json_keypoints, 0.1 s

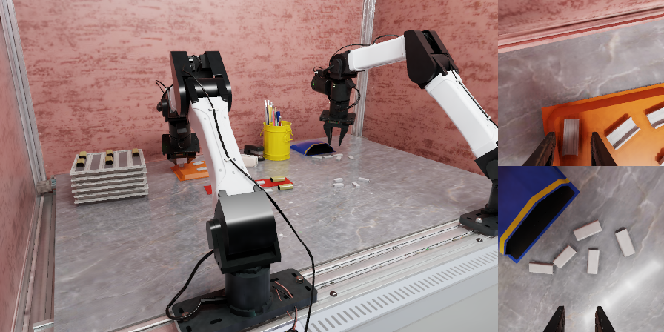R 493 -250 68, 16 -10 -98, -73 -68 -5, 29. L 628 214 32, 61 -16 -78, -26 -97 0, 35. Camera -370 485 360, 85 -42 -32, -44 -90 0
{"right": {"points": [473.9, -238.7, 185.6, 511.0, -233.6, 69.0, 474.7, -267.1, 66.5]}, "left": {"points": [555.0, 233.4, 125.7, 620.6, 187.5, 32.2, 634.8, 240.5, 32.2]}}

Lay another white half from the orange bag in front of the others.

{"right": {"points": [470.6, -242.5, 184.2, 503.4, -241.0, 66.1, 465.3, -273.4, 65.7]}, "left": {"points": [559.6, 234.1, 119.7, 626.5, 187.3, 27.3, 640.9, 241.6, 27.3]}}
